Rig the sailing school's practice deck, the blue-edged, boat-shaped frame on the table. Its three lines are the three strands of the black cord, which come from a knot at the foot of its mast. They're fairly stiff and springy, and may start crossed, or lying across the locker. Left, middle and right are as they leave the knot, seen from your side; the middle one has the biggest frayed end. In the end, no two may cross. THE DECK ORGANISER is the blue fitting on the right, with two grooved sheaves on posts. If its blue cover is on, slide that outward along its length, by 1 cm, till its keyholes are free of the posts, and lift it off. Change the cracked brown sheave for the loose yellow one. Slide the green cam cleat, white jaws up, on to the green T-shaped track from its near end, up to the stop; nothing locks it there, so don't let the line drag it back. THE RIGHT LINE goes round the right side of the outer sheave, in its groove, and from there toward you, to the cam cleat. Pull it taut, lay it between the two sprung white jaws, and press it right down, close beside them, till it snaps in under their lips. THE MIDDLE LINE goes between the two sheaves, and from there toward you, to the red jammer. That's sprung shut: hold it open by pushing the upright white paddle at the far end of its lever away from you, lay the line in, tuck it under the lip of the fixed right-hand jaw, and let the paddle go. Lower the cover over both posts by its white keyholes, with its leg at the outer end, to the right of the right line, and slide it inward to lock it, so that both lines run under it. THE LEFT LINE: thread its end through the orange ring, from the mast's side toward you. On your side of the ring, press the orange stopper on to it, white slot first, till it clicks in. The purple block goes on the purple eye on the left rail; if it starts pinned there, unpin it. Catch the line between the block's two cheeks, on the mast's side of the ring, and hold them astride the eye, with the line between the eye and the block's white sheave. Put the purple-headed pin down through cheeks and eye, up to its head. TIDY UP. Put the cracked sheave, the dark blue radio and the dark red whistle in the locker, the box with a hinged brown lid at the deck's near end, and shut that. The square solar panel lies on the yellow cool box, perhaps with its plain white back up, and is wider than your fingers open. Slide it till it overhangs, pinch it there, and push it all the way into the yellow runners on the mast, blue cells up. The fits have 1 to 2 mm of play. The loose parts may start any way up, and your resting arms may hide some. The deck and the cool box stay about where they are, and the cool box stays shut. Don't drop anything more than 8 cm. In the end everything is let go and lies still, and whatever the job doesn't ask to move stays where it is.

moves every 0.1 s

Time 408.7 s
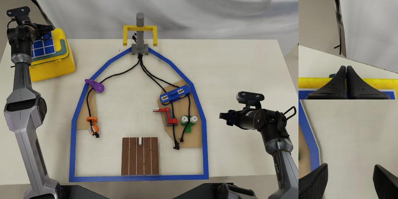C565 R588679316505593535598501483054 L386675412476564573595500531000

L498515501
L498510501
L498508499
L500508493497500500500
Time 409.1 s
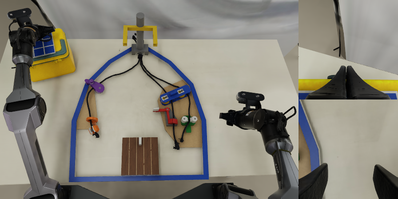C565 R588679316505593535598501483054 L386675413476562575595500530000

L502509488495500500500
L503509485495500499500
L503509483494500499500
L503509483494500499500
